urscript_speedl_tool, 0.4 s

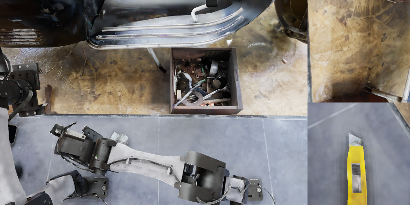R -257 777 102, -51 81 29, 49 0 87, 60. L -340 625 236, 1 92 40, -10 -39 91, 91. Camera 881, -1 96 30, 100 1 0

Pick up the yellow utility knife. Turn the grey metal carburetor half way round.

speedl(in_tool([0.002, 0.000, 0.000, 0.00, 0.00, 0.00]), a=5) # right
rq_move(87) # right
speedl(in_tool([0.000, 0.000, 0.000, 0.00, 0.00, 0.00]), a=5) # left
rq_move(0) # left
